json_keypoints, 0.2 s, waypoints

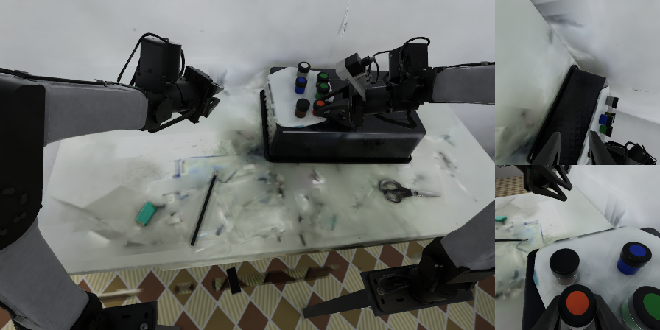R 391 -183 133, 32 85 -41, 94 -35 -1, 32. L 449 60 134, 59 -63 -50, 34 -37 87, 30. Camera -27 80 567, 53 -13 -84, -14 -99 6
{"right": {"points": [352.2, -285.7, 182.3, 366.4, -174.1, 133.3, 414.7, -192.3, 132.9]}, "left": {"points": [378.3, 135.8, 194.3, 457.6, 50.8, 155.6, 440.8, 69.1, 112.7]}}

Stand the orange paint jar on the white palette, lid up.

{"right": {"points": [353.2, -283.9, 178.4, 369.3, -172.5, 130.9, 412.4, -188.4, 130.6]}, "left": {"points": [378.3, 135.7, 194.5, 457.5, 50.5, 155.8, 440.4, 69.3, 112.2]}}
